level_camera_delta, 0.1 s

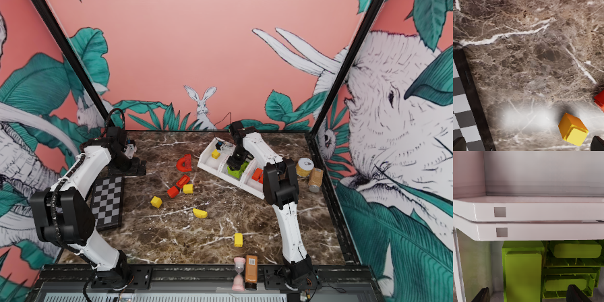R 48 806 574, -16 98 12, 50 -3 87, 55. L -384 735 476, -1 98 22, 100 0 3, 91. Camera 887, 1 77 63, 100 -1 0

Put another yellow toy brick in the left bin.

R502448467509504504501 L500500500
